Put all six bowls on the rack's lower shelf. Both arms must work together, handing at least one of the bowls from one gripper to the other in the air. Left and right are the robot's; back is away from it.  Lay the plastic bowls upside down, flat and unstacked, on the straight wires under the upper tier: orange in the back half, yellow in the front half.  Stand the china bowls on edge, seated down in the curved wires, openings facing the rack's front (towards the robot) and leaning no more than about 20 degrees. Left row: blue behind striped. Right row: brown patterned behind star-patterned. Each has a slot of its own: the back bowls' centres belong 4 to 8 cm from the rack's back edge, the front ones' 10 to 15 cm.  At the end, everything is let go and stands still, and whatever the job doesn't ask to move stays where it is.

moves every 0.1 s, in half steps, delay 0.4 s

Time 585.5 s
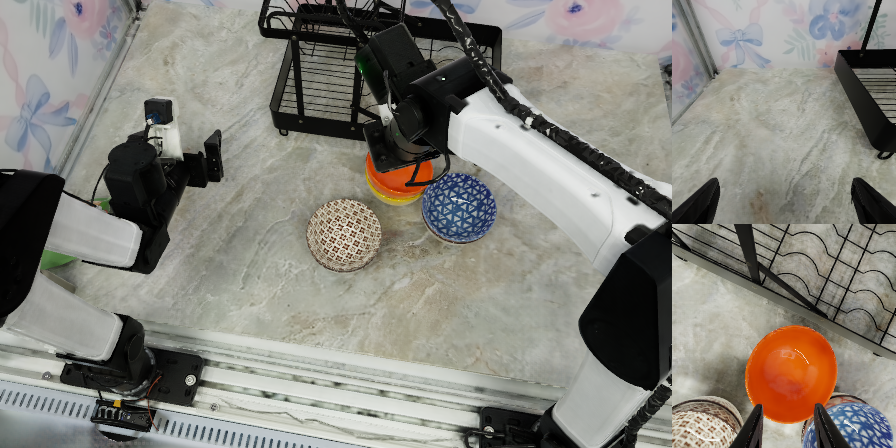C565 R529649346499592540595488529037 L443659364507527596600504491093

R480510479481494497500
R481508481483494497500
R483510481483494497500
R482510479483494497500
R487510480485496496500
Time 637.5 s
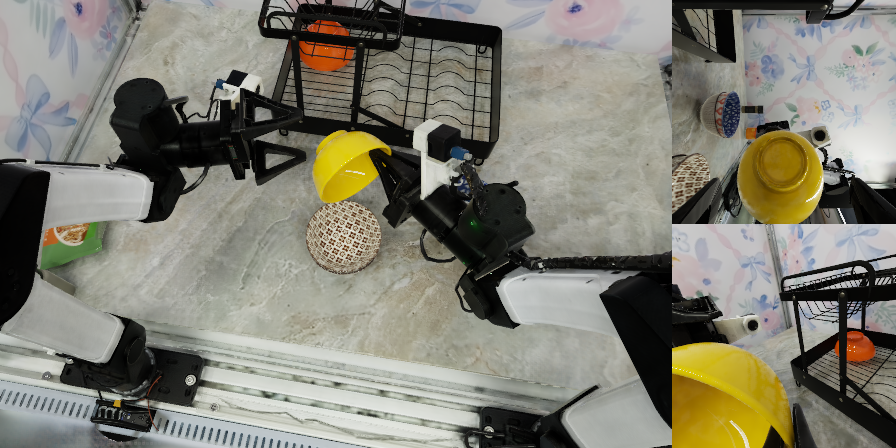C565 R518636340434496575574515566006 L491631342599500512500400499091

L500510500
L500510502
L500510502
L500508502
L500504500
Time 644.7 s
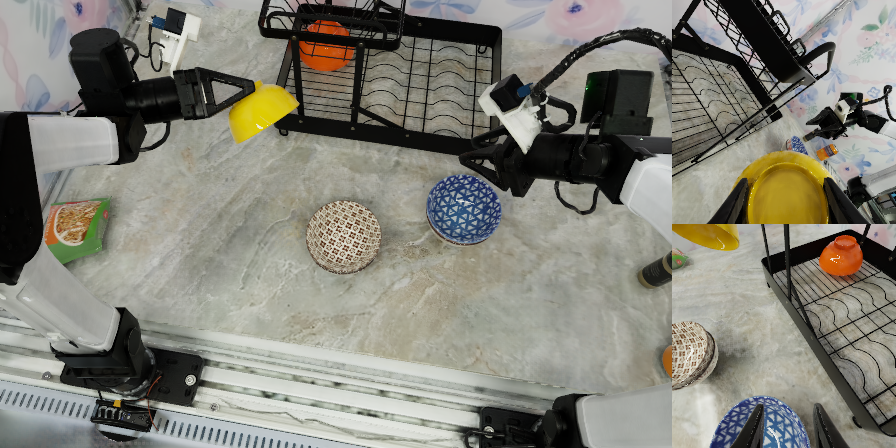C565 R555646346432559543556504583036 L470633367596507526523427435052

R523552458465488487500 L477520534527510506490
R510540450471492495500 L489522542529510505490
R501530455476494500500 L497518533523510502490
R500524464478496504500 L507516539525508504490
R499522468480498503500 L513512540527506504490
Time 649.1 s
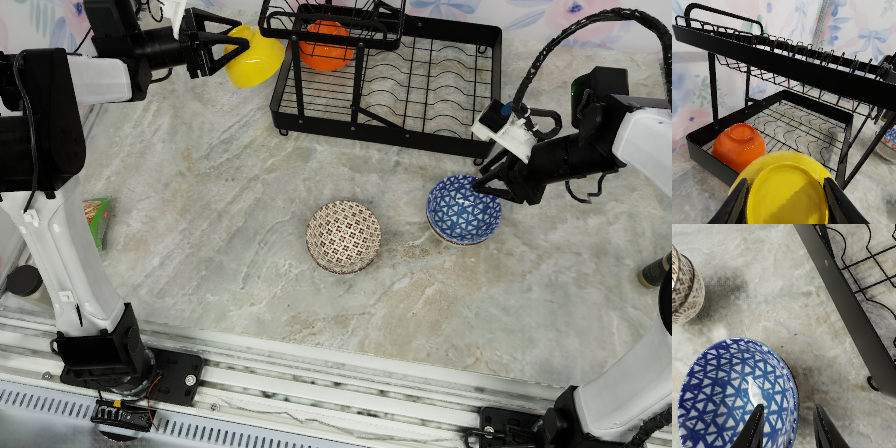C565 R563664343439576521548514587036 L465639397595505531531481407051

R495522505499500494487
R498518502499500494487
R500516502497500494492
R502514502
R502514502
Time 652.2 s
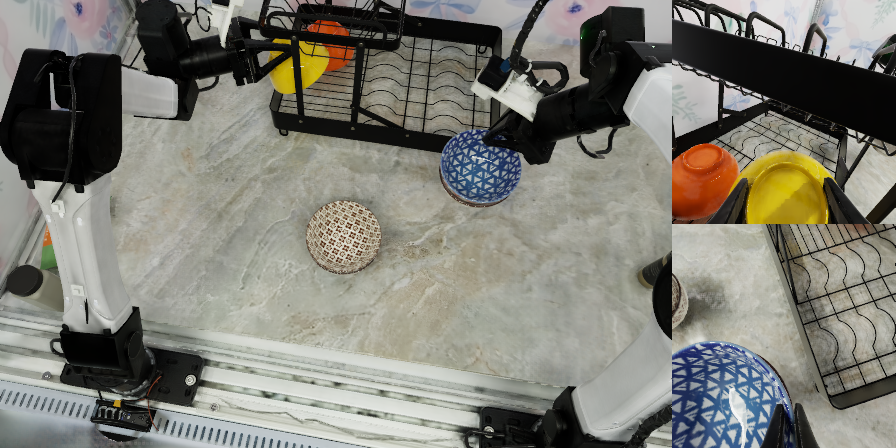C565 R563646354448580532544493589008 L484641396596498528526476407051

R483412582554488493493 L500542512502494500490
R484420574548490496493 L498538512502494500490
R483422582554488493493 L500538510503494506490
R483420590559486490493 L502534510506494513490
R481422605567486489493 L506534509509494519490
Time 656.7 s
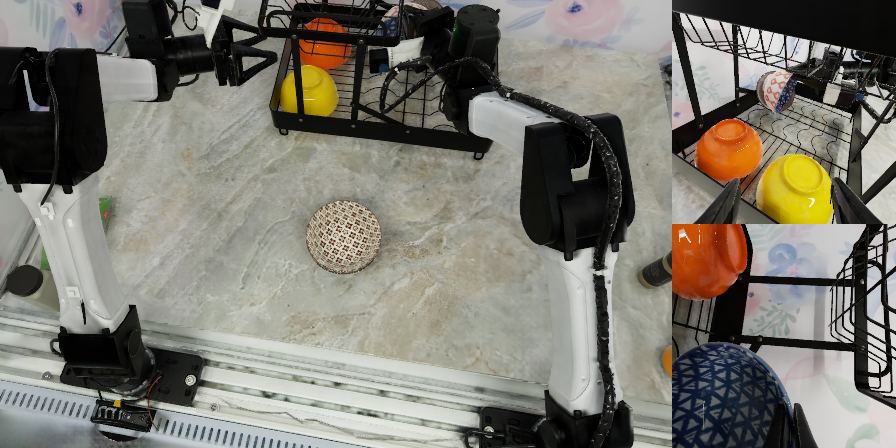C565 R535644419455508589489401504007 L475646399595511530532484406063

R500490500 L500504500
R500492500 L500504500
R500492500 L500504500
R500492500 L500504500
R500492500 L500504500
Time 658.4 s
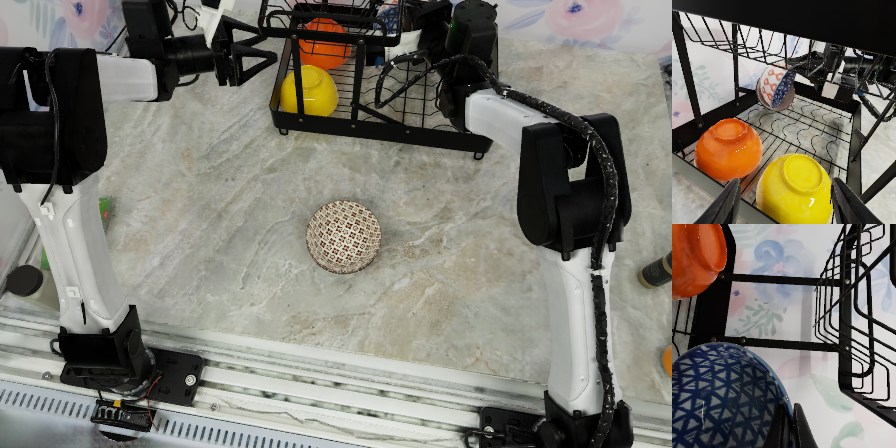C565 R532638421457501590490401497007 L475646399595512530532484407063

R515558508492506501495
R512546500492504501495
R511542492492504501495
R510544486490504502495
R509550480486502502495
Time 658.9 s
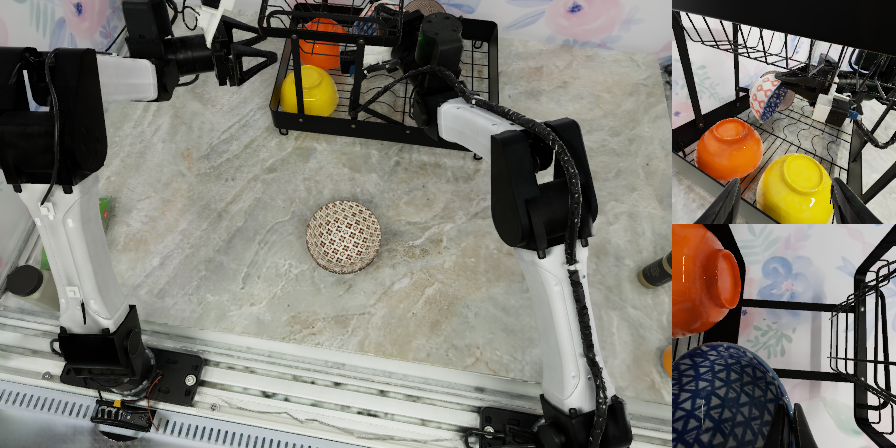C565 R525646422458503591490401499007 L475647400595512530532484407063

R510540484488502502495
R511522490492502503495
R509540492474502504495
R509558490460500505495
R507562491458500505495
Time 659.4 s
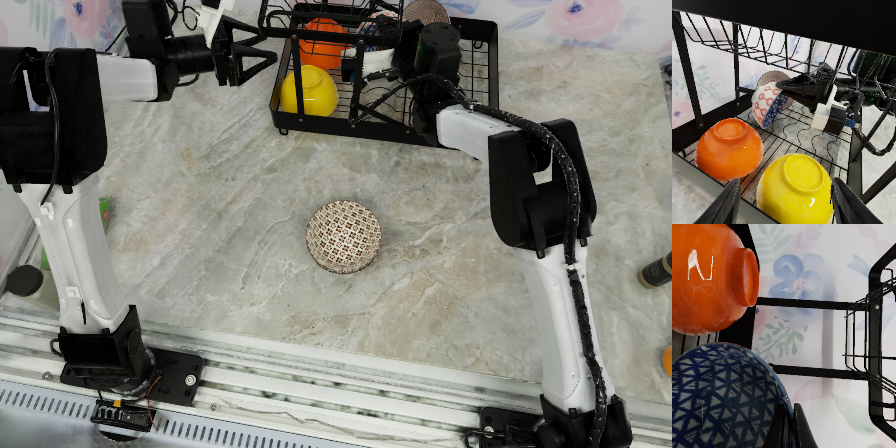C565 R526651421460505591490401501007 L475647400595512530532484407063

R505562493452498504495
R505562495448498503495
R503562495444496503495
R505564491444496503495
R504542499456496503495
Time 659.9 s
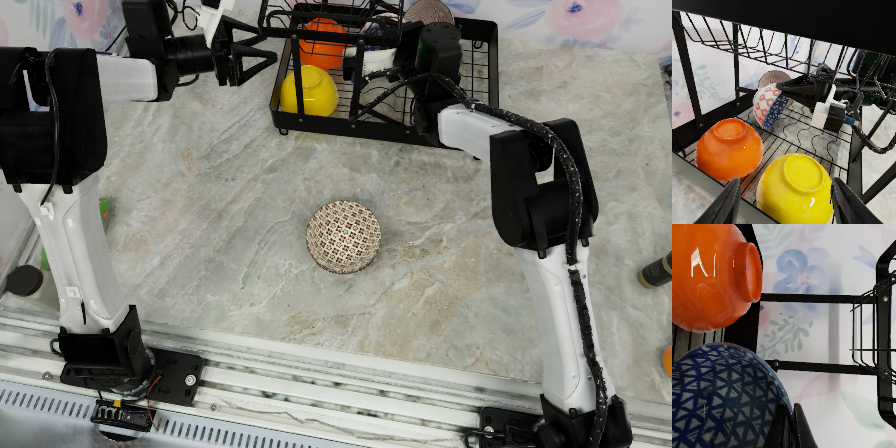C565 R527651421461509592492401506006 L475647400595512530532484407063

R505520507470498503495
R505516505480498501495
R502524502486498502495
R499528496488498502495
R499528496490498502495
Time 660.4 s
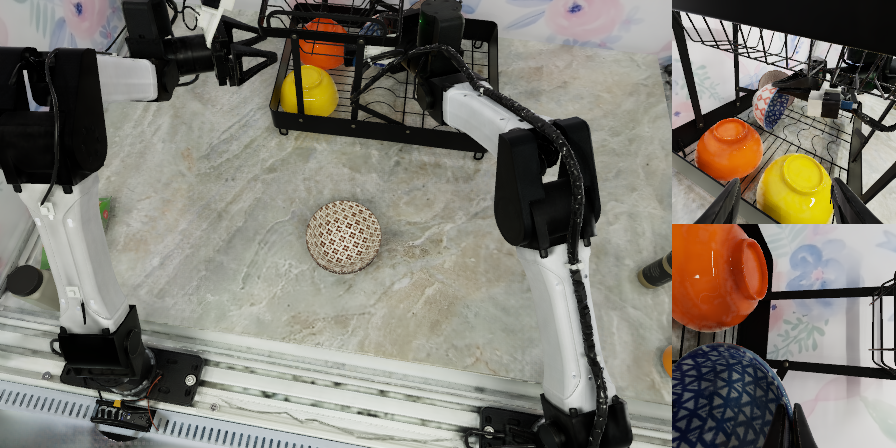C565 R527651424461525589493403524006 L475647400595512530532484407063

R497526496490498502495
R499526496490498502495
R499526496490498502495
R500526498492498501495
R498522498492498501495
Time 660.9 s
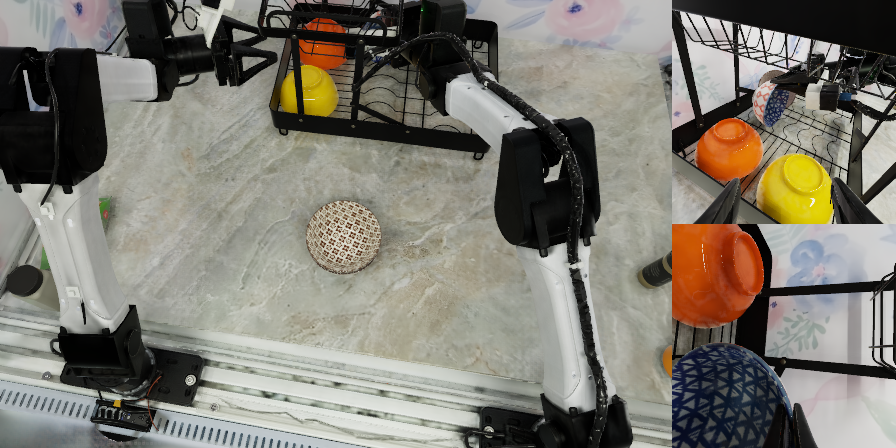C565 R528650424461526588493404526006 L475647400595512530532484407063

R500520498
R502516500
R504510499
R502510500
R502510500
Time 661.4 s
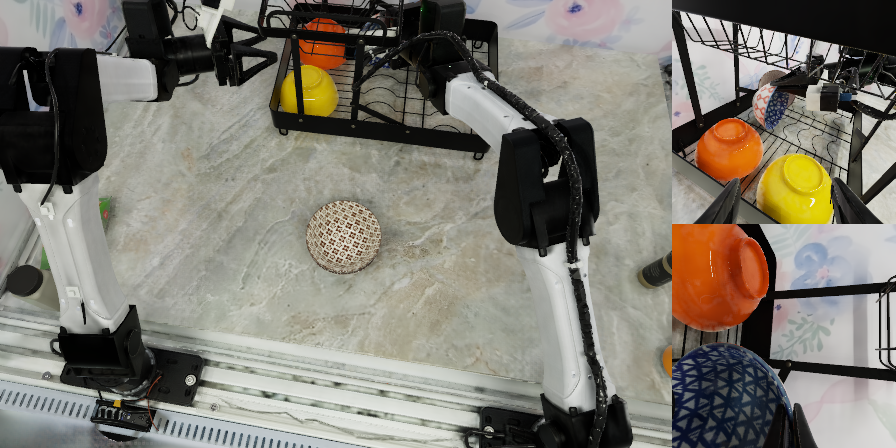C565 R527652424460529587494404529006 L475647400595512530532484407063

R502510500
R502510500
R502510500
R500510498
R502510500
R502510500
R502508500
R500508498
R500508498
R502508500
R502508500
R500504500500500500517
R498500500500500500517
R513492482500500500515
R528480463
R547478441499504506514
R560460431500510514512
R567458440503514518506
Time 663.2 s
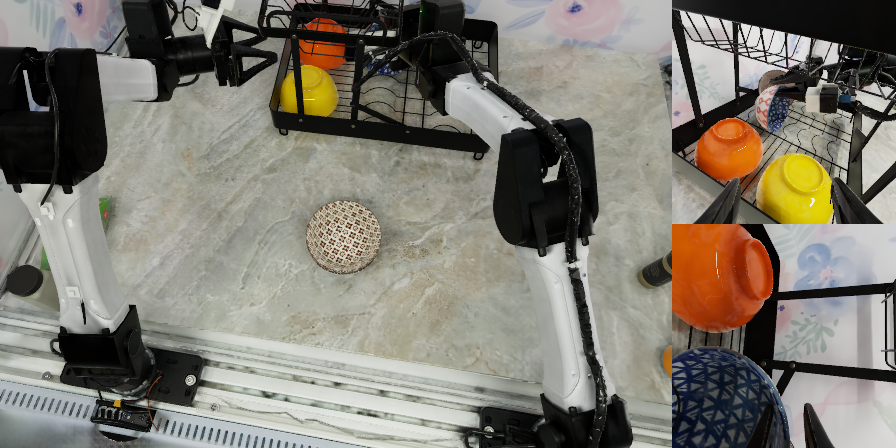C565 R527653424460529587494405529022 L475647400595512530532484407063

R566464457503522528500
R560466472504530536500
R552454483509536541500
R549440492512540545500
R550430498516542546500
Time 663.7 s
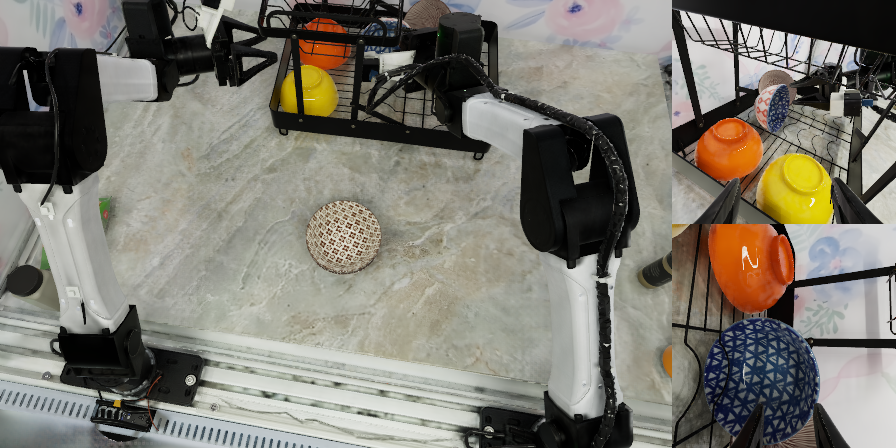C565 R537658412463532587501406535036 L475647400595512530532484407063

R550430498516542548500
R550434498514544548500
R550438498512544549500
R548436498512544549500
R548438496510544547500
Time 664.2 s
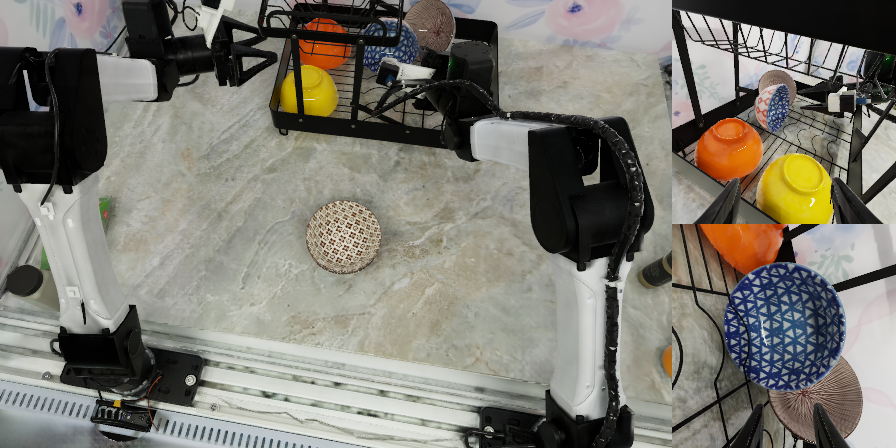C565 R546663409477529593529411535036 L475647400595512530532484407063

R546438494508544547500
R542436495508544547500
R534432496508544547500
R526432498506544546500
R513428506504544546500
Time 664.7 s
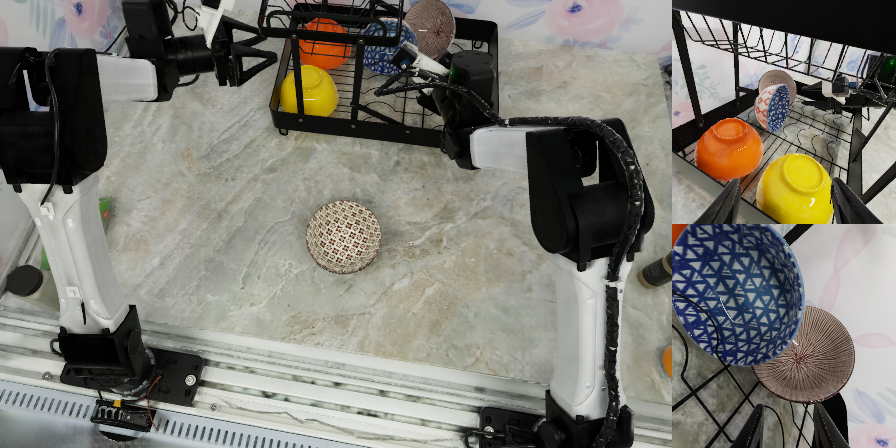C565 R555663410495526596557422524036 L475647400595512530532484407063

R506424513503546544500
R505434517504540538500
R506458511501532528500
R507488507495526519500
R507510505490522516500
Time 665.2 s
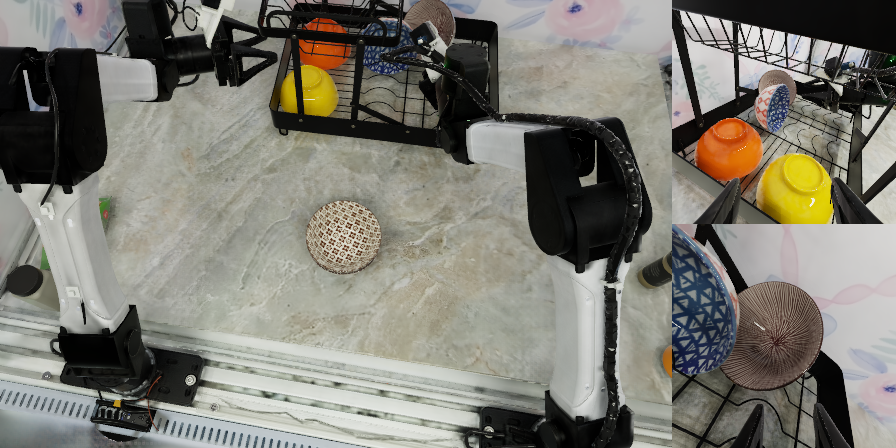C565 R559659411513528595579439507036 L475647400595512530532484407063

R503520506490520512500
R499524504490518512500
R498520500491514508500
R499512496495510505500
R501508492496506503500
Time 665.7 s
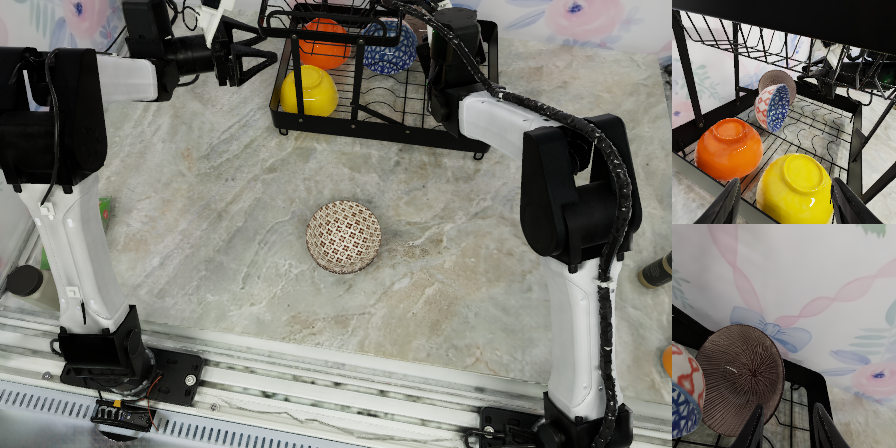C565 R560652416524528593587451492036 L475647400595512530532484407063

R499504494
R497502494
R499500494
R497500494
R497498496
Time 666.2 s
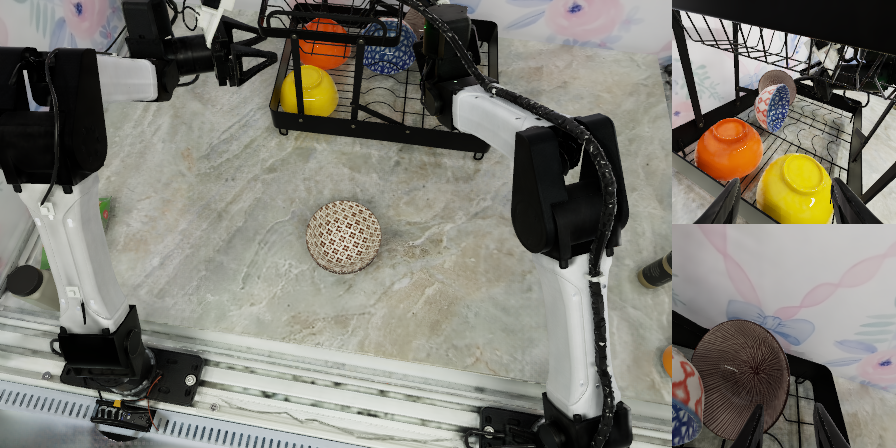C565 R559654416527531591588454490036 L475647400595512530532484407063

hold
hold
hold
hold
hold
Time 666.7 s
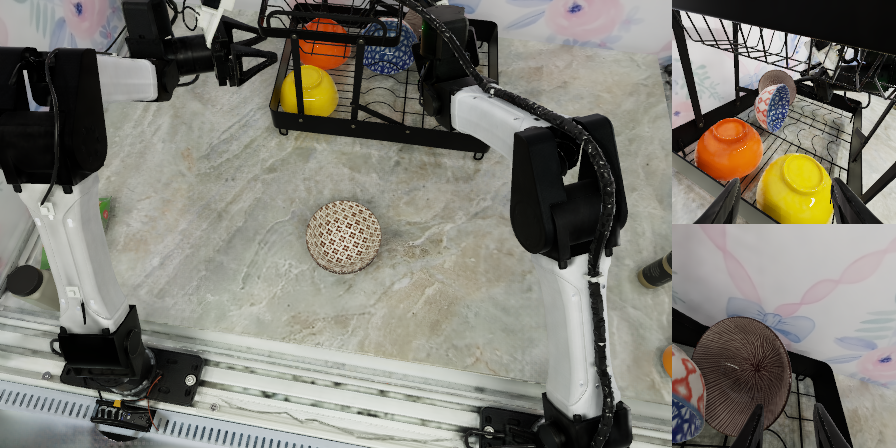C565 R559655416528532590588454489036 L475647400595512530532484407063

R504500510499502494500
R508502521496504490500
R509504531496504488500
R512514533494504487500
R515526528492504487500
R518530525492502491500
R517526515493502493500
R514520514495500495500
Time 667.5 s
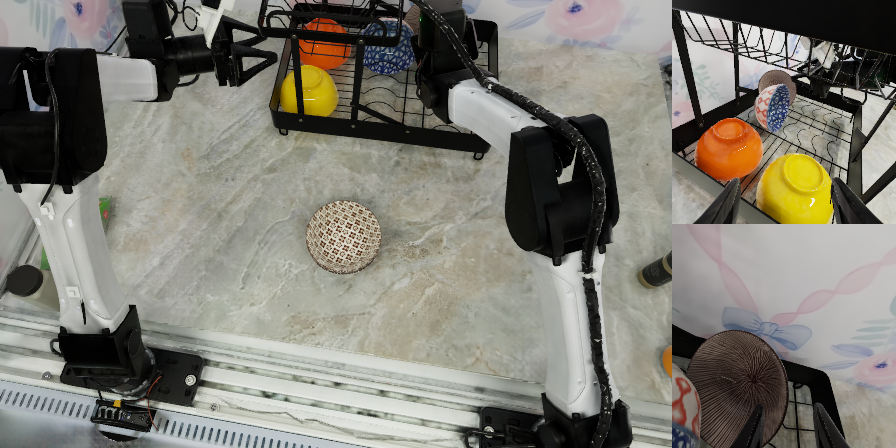C565 R559652420531530590587452487036 L475647400595512530532484407063

R517514517495500495500
R518512521
R518514521
R517520519
R515522518
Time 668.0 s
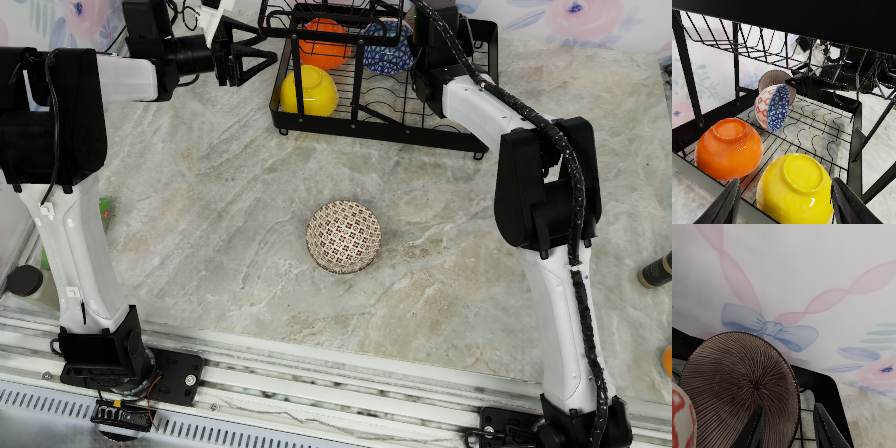C565 R559655423532532589585450487036 L475647400595512530532484407063

R512520512
R510516509
R507512505498498498486
R505510507500498498486
R507510507500498498493
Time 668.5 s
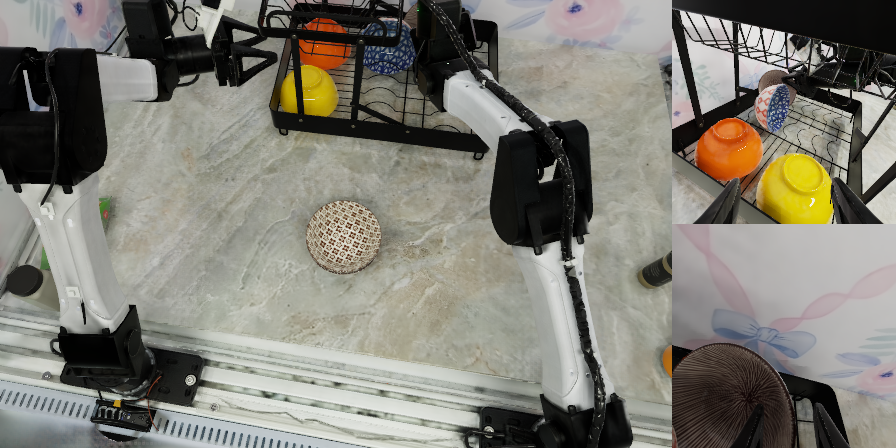C565 R561656426533532589585449486036 L475647400595512530532484407063

R505510507
R505508505
R505502505
R501496504502498500478
R498494502502498502478
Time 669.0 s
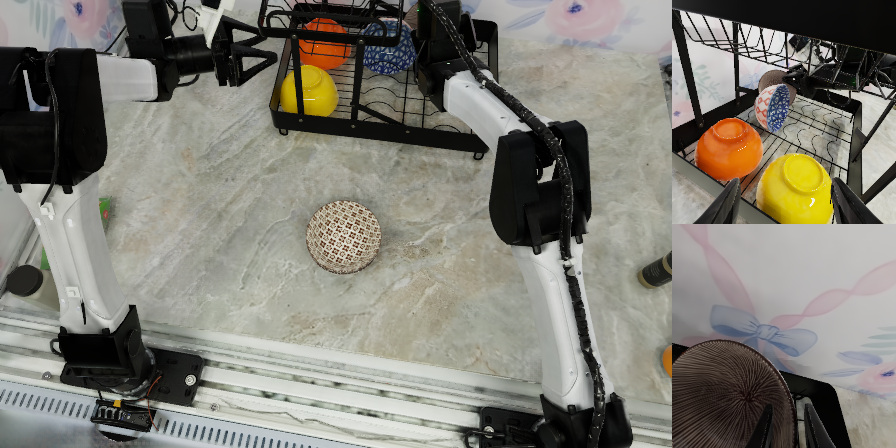C565 R561657426533532589585448487022 L475647400595512530532484407063

R498498500500500500492
R504504497498502498494
R504504497498502498494
R504504497498502498494
R502504498
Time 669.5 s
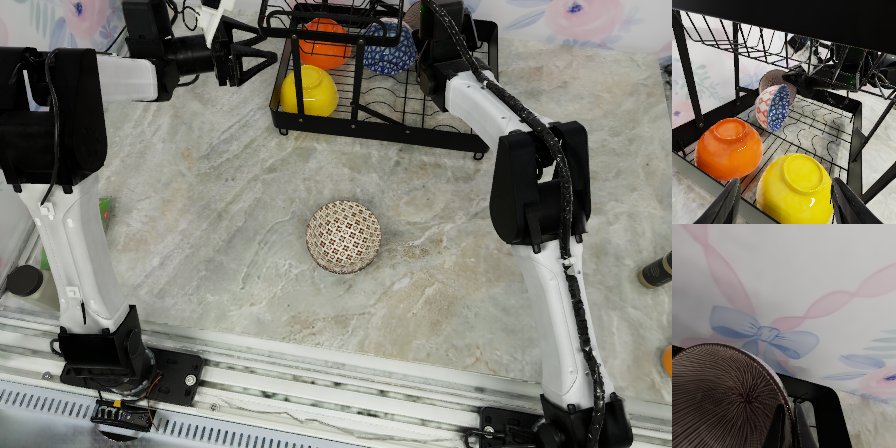C565 R562657427532532589585449488007 L475647400595512530532484407063

R502504498
R504504497
R502504498
R502504498
R502504498
R502504498
R502504498
R502504498
R504504497
R502504500
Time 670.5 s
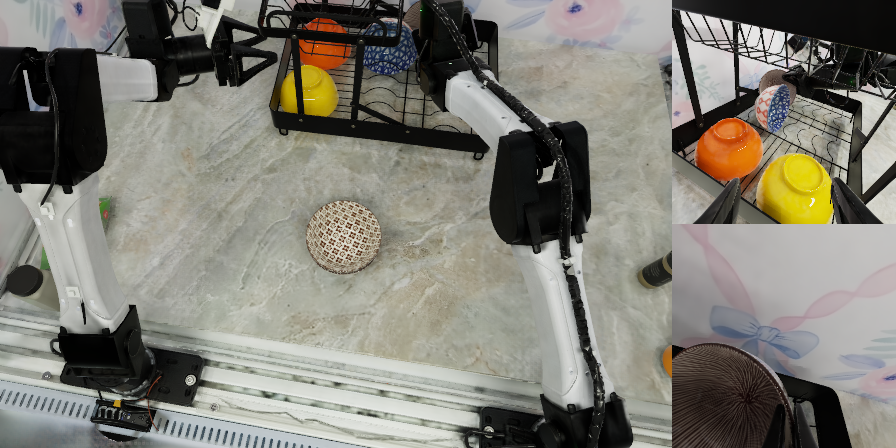C565 R562657427532532589585448488007 L475647400595512530532484407063

R502504500
R502504500
R502504500
R502504500
R502504500
R500504500
R502504500
R502504500
R500504500
R500504500
R502504500
R500504500
hold
R500504500
R509494494
R516484489
R524476484
R531466479
R545446466496500501494
R554426459496500503494
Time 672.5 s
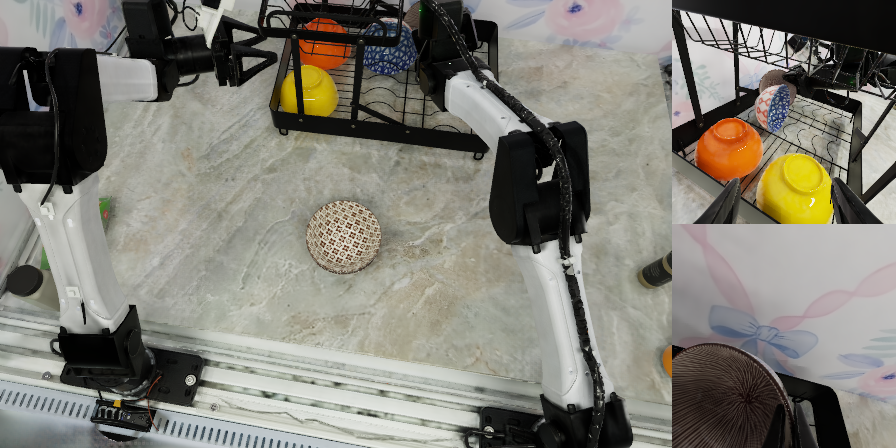C565 R562657426533532589585448487007 L475647400595512530532484407063

R558400434498506512494
R551372416502510522494
R522372438510508523494
R498368440517510530494
R480368440524512537494
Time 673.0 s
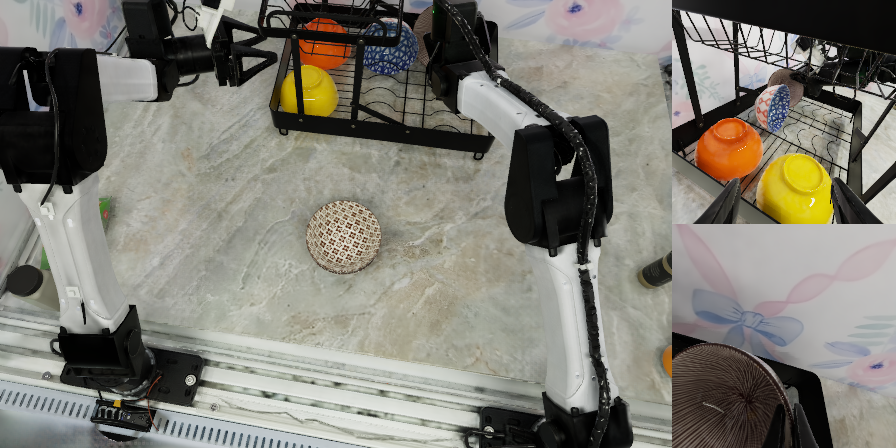C565 R570656420536537586584447488007 L475647400595512530532484407063

R477374423523516539494
R476372415523520543494
R476372415528522544494
R480382416528524544494
R482394414525526542494
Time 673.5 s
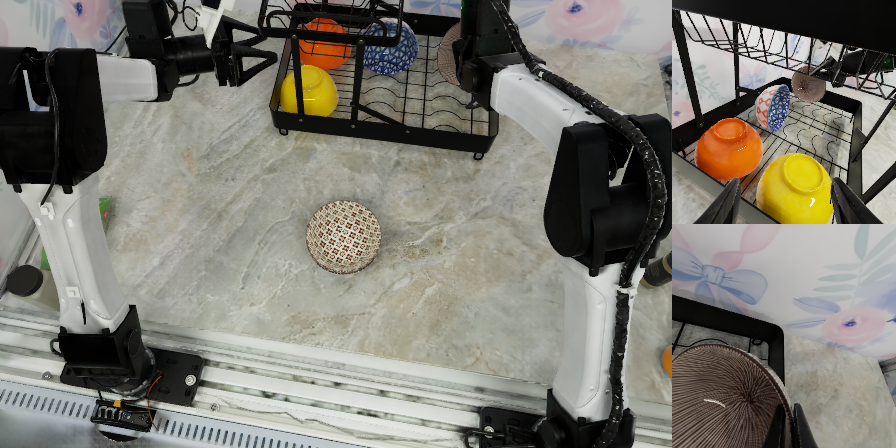C565 R577653404540551577587453486007 L475647400595512530532484407063

R482404414521526543494
R482412414521526543494
R483416412519526543494
R483420408519528543494
R483424410519528543494
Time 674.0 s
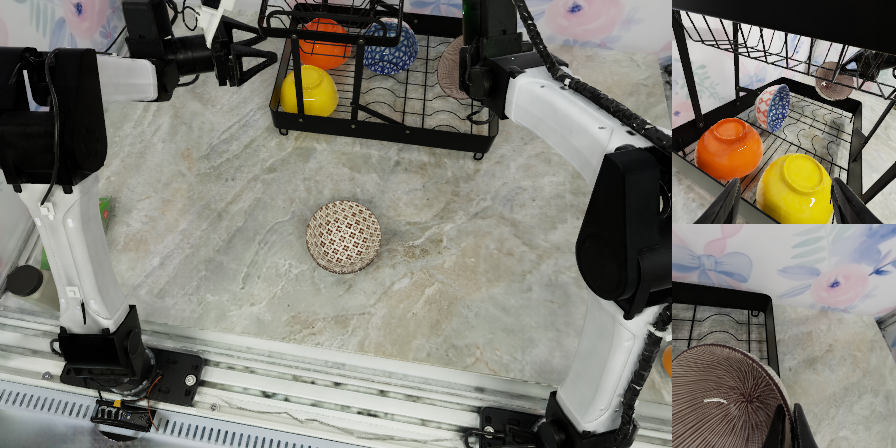C565 R575646386541559570591468474007 L475647400595512530532484407063

R483434408517528542495
R483446408515526542494
R483454408515526542495
R481470408513526542494
R477482413513526544494
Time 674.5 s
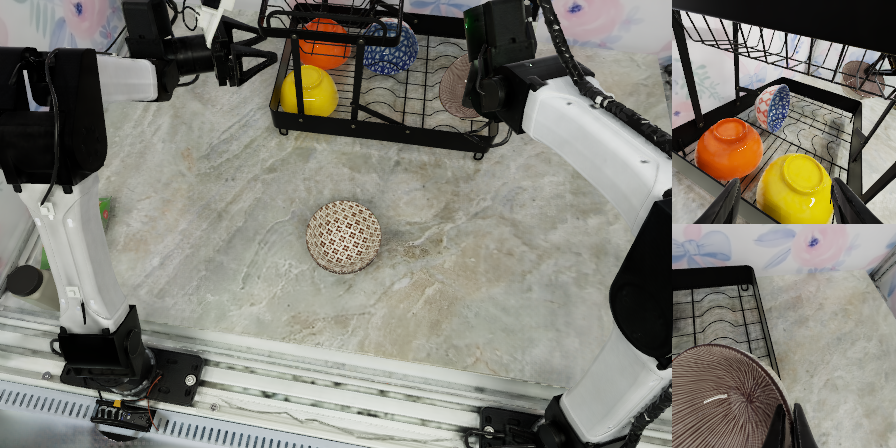C565 R574642368540567562590484459007 L475647400595512530532484407063

R478494415512526545495
R478486441514518536494
R479496447514520536495
R477504449514520536494
R476520439511522539495
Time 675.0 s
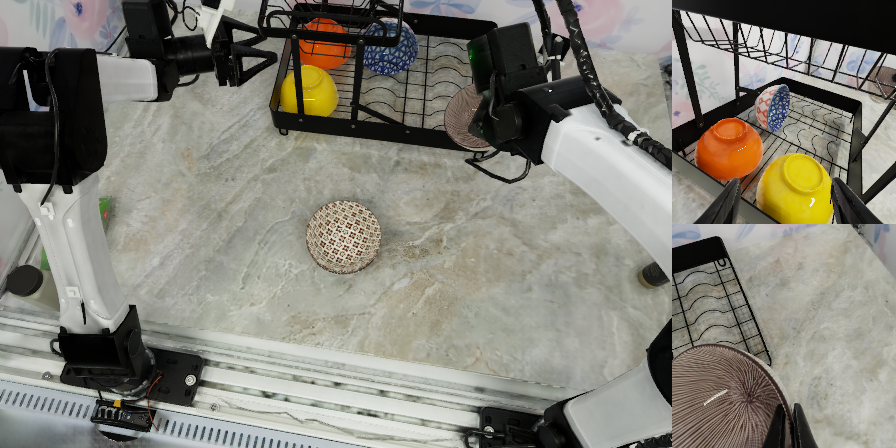C565 R573644350538575553584496445007 L475647400595512530532484407063

R476508455512518535495
R475510462514518534495
R475518462514520534495
R476530453512522536495
R473538462514520536495
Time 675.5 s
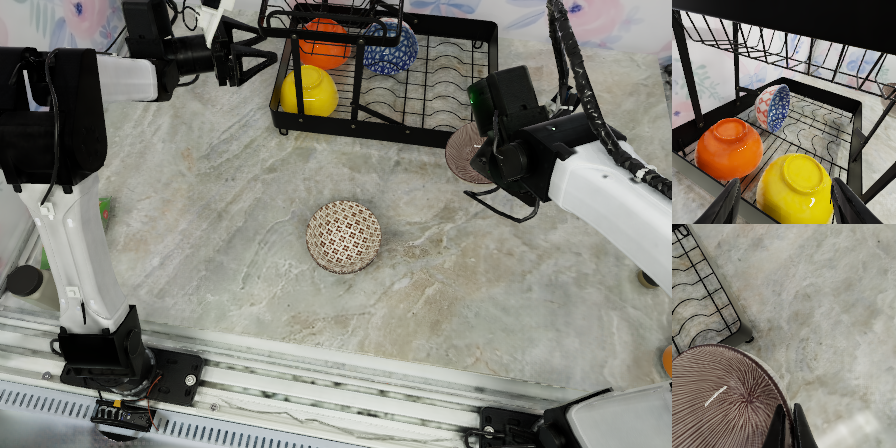C565 R573653337535582545576503435007 L475647400595512530532484407063

R472534476518518534495
R470520493521514529495
R471510507522510525495
R470504517524506522495
R473504521522504521495
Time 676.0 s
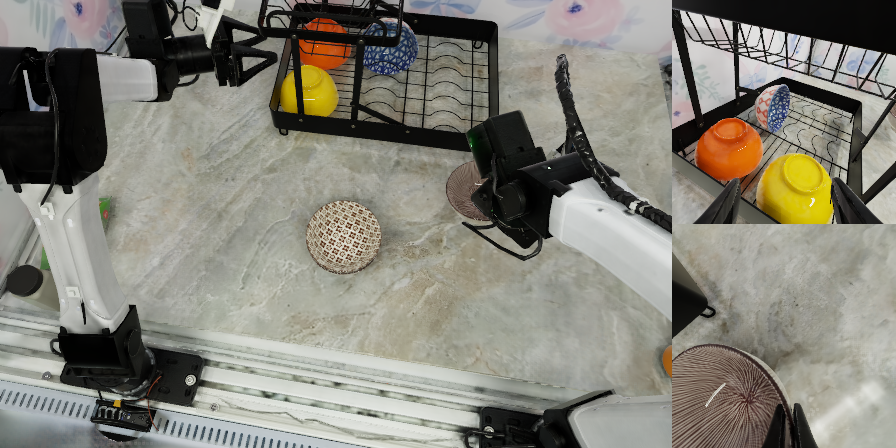C565 R574665325531588536567507426007 L475647400595512530532484407063

R475498518519502517495
R475496520519502515495
R477500518516500513495
R478504516514500514495
R478502514514500512495
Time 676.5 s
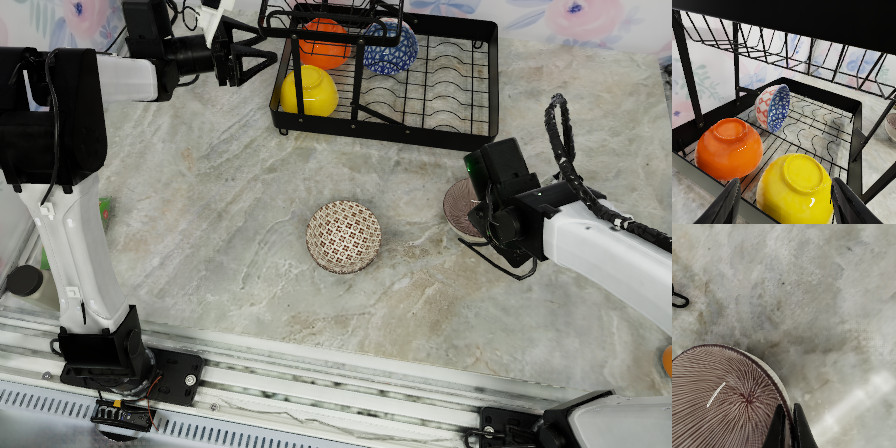C565 R573671324528588537563512423007 L475647400595512530532484407063

R480504513512500512495
R482508511510500511495
R481512507508500511495
R482510503508498509495
R486508498506498509495
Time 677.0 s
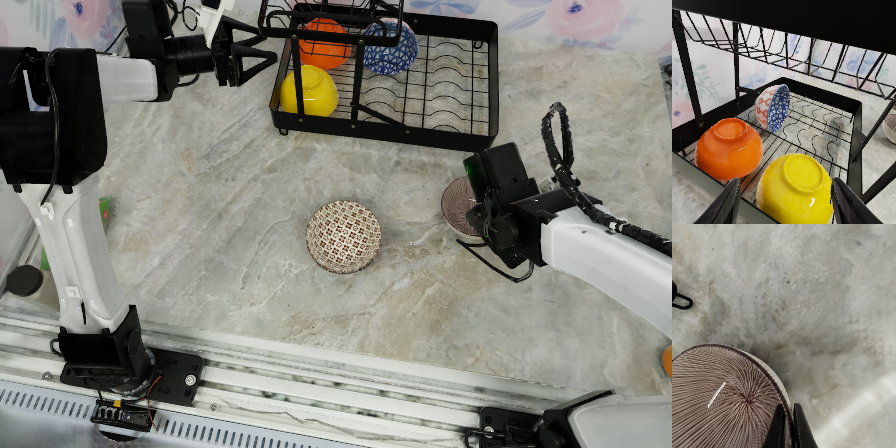C565 R572673325527587540562516423007 L475647400595512530532484407063

R485508496503498508495
R487506494501498508495
R487506492501498506495
R487506492501498506495
R487506492499498506495
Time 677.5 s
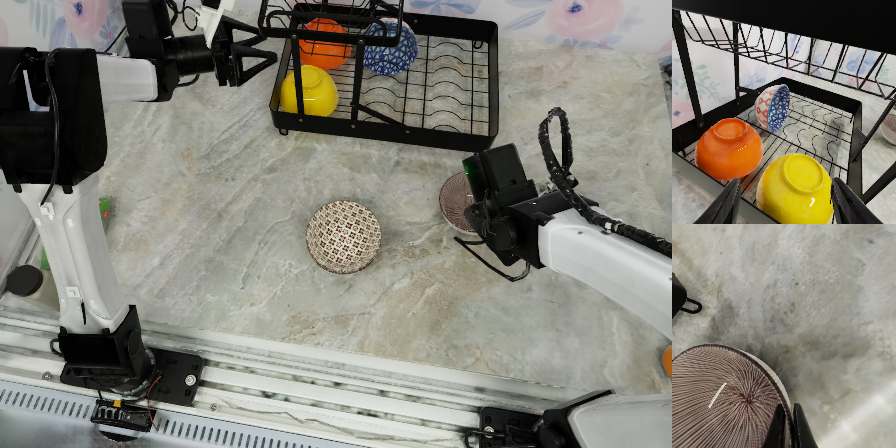C565 R571673327526586544561520424007 L475647400595512530532484407063

R488506492499496506495
R490504491497496505495
R490504491497496505495
R490504491497496505495
R492504491
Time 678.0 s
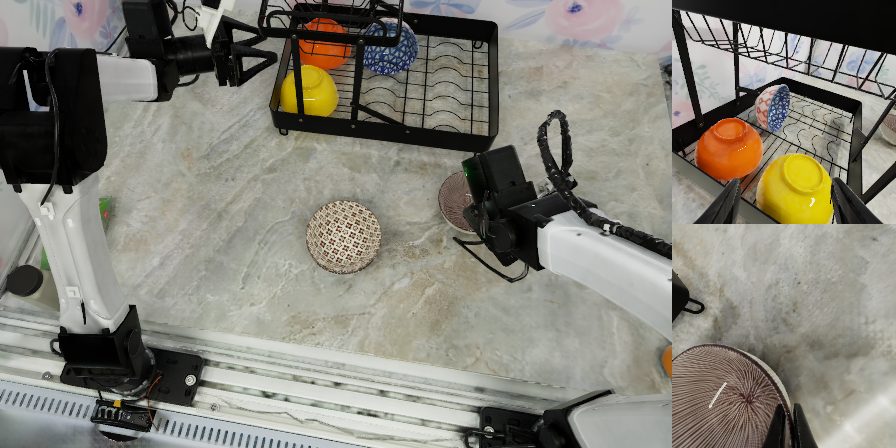C565 R571674327526586545561522424007 L475647400595512530532484407063

R495502493
R497502492
R499502494
R501502494
R501500496
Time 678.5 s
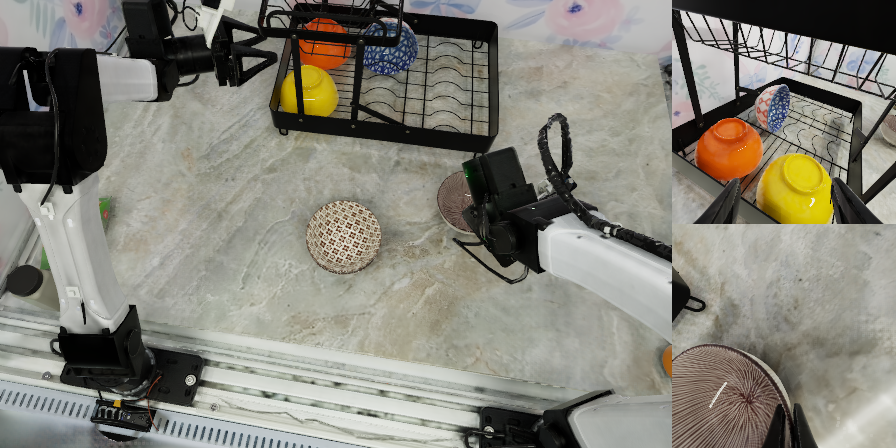C565 R570674327524586545561523424007 L475647400595512530532484407063

R503500495
R503500495
R504500497
R504500497
R504500497
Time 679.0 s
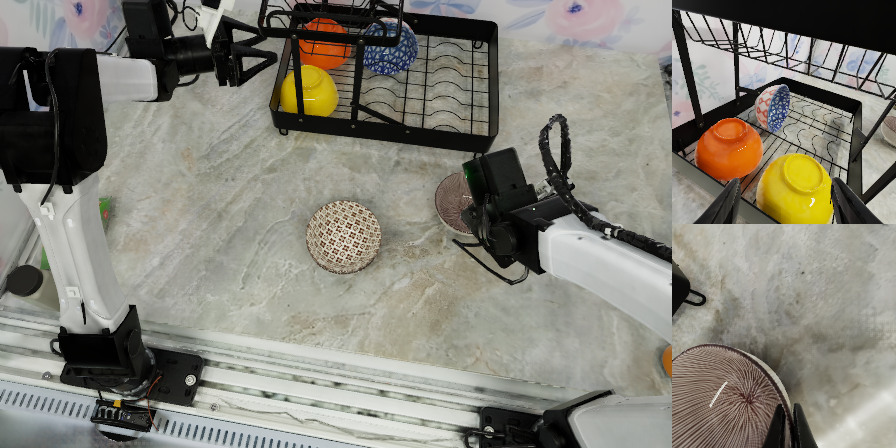C565 R569674327522587545561524425007 L475647400595512530532484407063

R509498503501502496517
R512496508503504493517
R512496508503504495515
R508490521510506496500
R506488523510506498500
R506488523510508498500
R506488523510508498500
R503478520512508498500
R502468514510508498500
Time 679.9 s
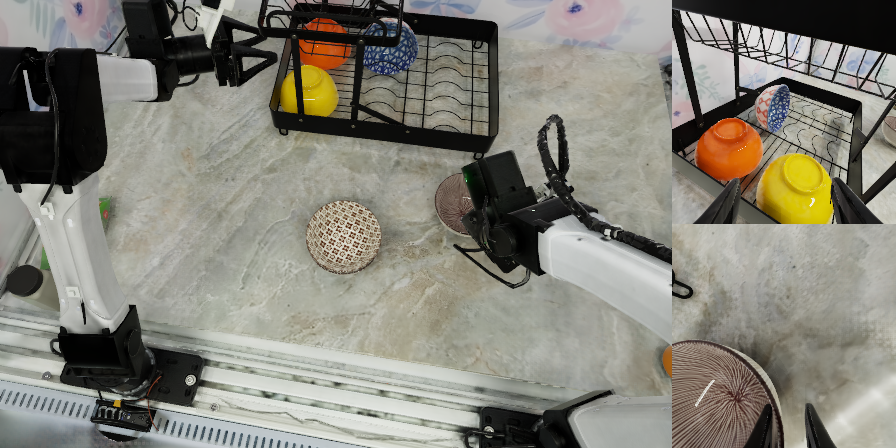C565 R570675324523588542563519425023 L475647400595512530532484407063

R497456509510506500513
R494444503510506500513
R491426497509506505506
R489412496509506507500
R493416495501508520500
R494428491491506530500
R497452492483506541500
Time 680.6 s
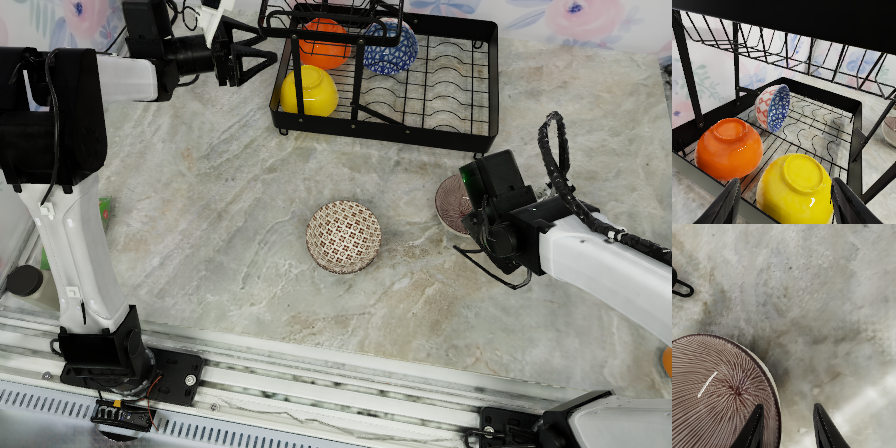C565 R569671323524588541563518425036 L475647400595512530532484407063

R497470492477504546500
R489482494476500551500
R484488499476496551500
R480492503476496553500
R481494505476494553500
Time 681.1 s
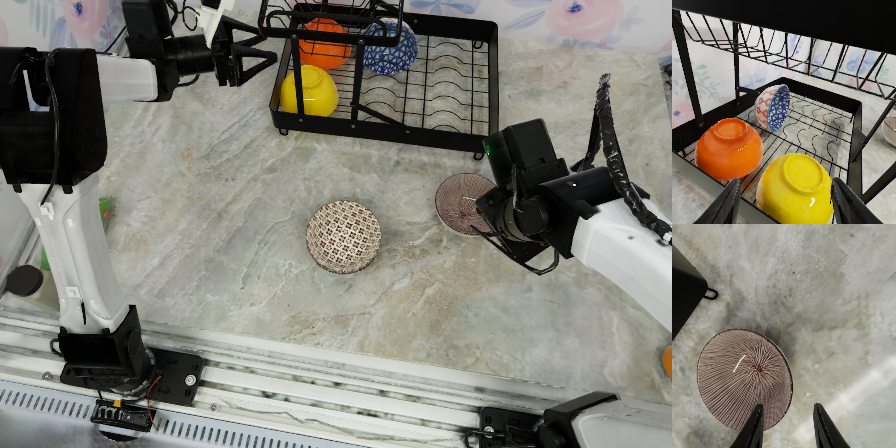C565 R570660321512593535556522420036 L475647400595512530532484407063

R479492506477496555500
R479488506479494554500
R479488506479496556500
R479486506479496556500
R479488506479496556500
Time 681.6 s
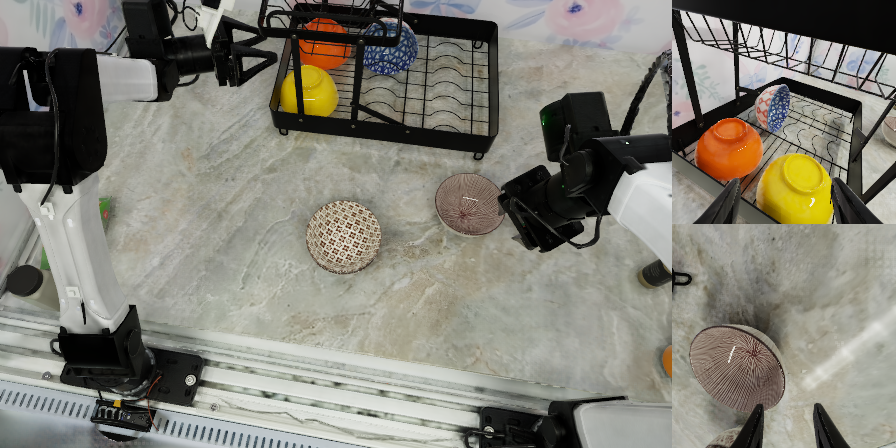C565 R570660321486598517548522415036 L475647400595512530532484407063

R479490508479496556500
R479492506482498550500
R479494508487498543500
R477494508490498538500
R480494512492500536500
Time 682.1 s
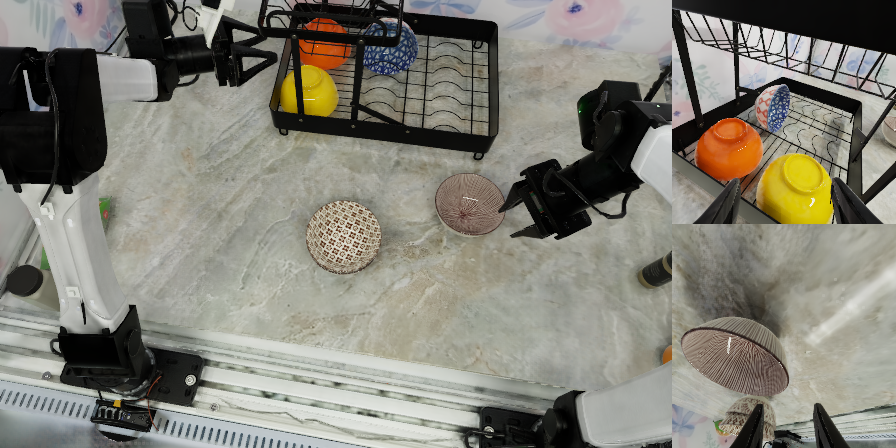C565 R570661322459591502542521411036 L475647400595512530532484407063

R486492512495502529500
R489488508497502521500
R489482508499502516500
R491482508500504512500
R491486508500504512500
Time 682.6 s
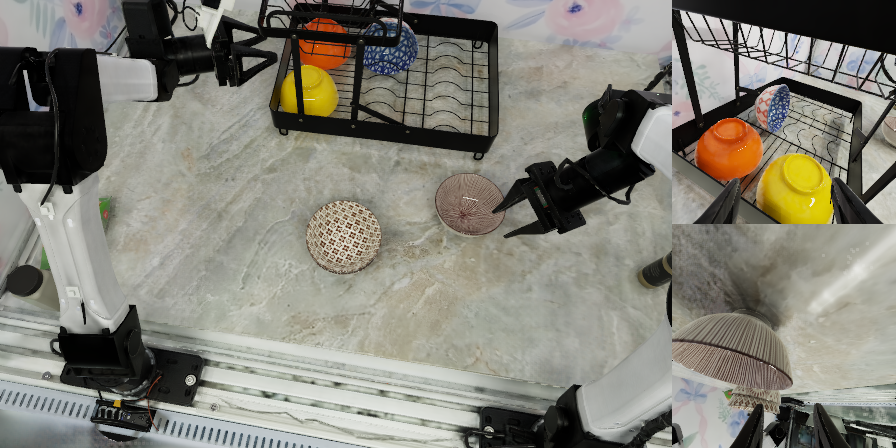C565 R568664322443582493539519410036 L475647400595512530532484407063

R493488505500504510500
R495490505499504508500
R497494505499502506500
R498496502
hold
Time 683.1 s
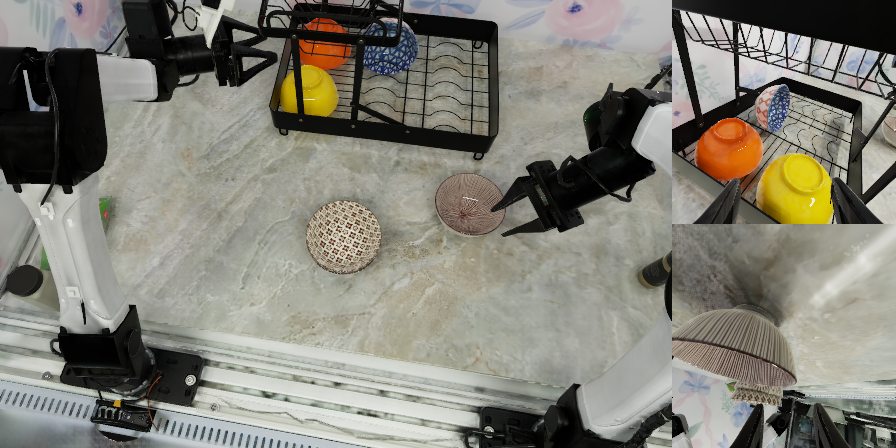C565 R567662323440579493538521410036 L475647400595512530532484407063

hold
hold
hold
R498524498
R495548495502500502500
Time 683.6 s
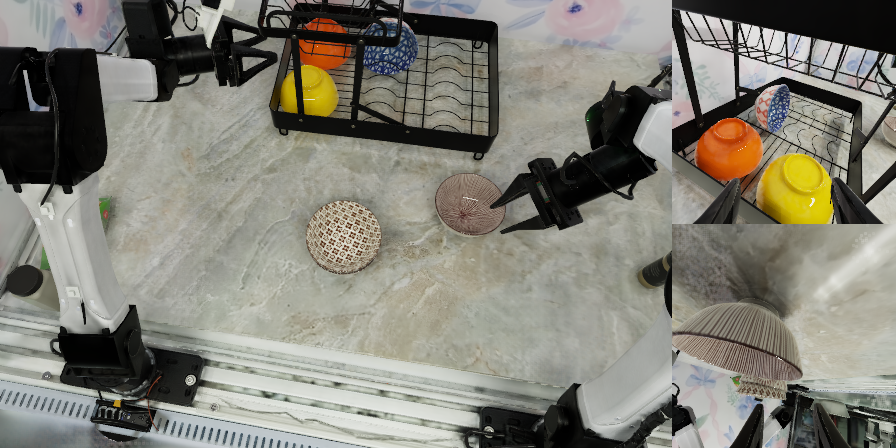C565 R567661323437577493537521410036 L475647400595512530532484407063

R488562492
R483566495
R480552503
R477542510
R481528507504502499486
R487520506502502500486
R494514503500502500493
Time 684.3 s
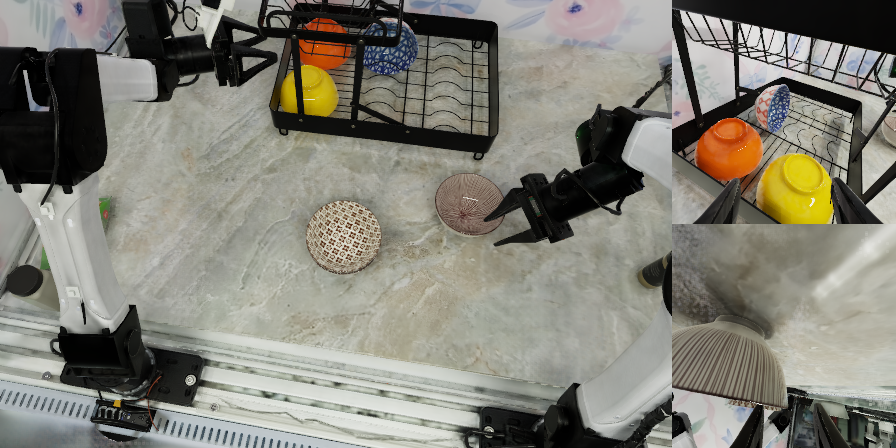C565 R566670321436577492536521409036 L475647400595512530532484407063

R494512501
R494510499
R494508499
R495508497500502500478
R495506497500502500478
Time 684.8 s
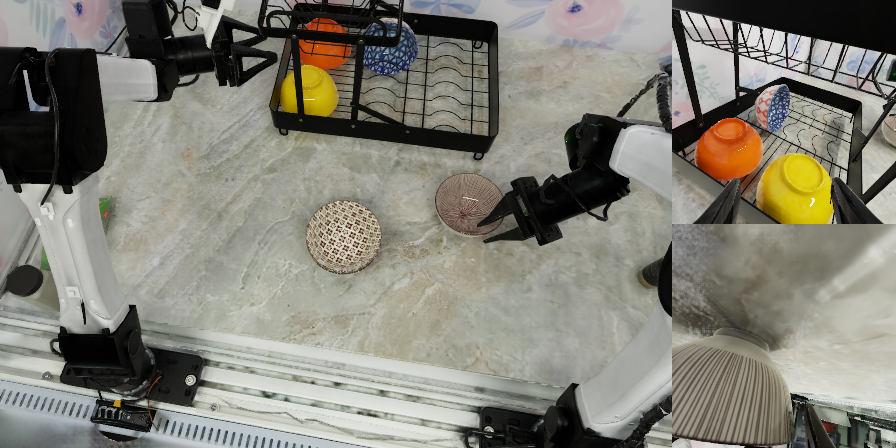C565 R564672322436577493537523410023 L475647400595512530532484407063

R500504498500500498492
R503508493497500496494
R505508493497498494494
R505508493497498494494
R503486493499498494494
